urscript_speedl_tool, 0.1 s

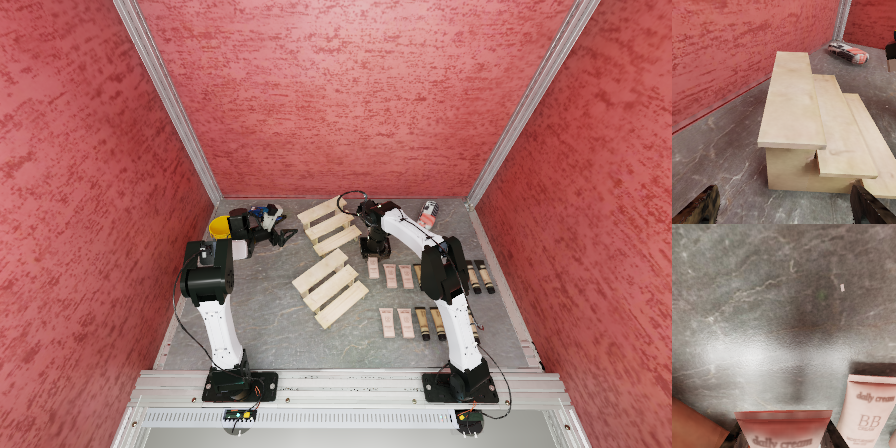R 140 838 513, -4 100 -4, 100 4 3, 42. L -164 779 625, 80 24 56, 58 -3 -81, 81. Camera 894, 1 78 63, 100 -1 0

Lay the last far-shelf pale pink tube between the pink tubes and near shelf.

speedl(in_tool([0.002, 0.003, 0.019, -0.02, -0.04, 0.00]), a=5) # right
rq_move(168) # right
speedl(in_tool([0.012, 0.001, -0.020, 0.00, 0.00, 0.00]), a=5) # left
rq_move(34) # left
